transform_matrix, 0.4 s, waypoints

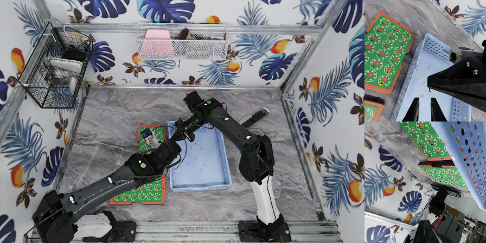R 321 73 180, -34 75 -57, -57 -64 -51, 2. L 281 89 195, 74 -13 -66, 31 -81 51, 16. Camera -110 43 981, 55 -2 -84, 0 -100 2
right matrix: 0.747 -0.573 -0.338 0.321 -0.151 -0.641 0.752 0.073 -0.648 -0.511 -0.565 0.180; gripper: 0.002
left matrix: 0.602 0.308 0.737 0.281 0.577 -0.806 -0.134 0.089 0.553 0.506 -0.662 0.195; gripper: 0.016

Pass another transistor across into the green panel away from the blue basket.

right gripper: 0.000
left matrix: 0.557 0.299 0.775 0.293 0.628 -0.762 -0.157 0.087 0.544 0.574 -0.612 0.191
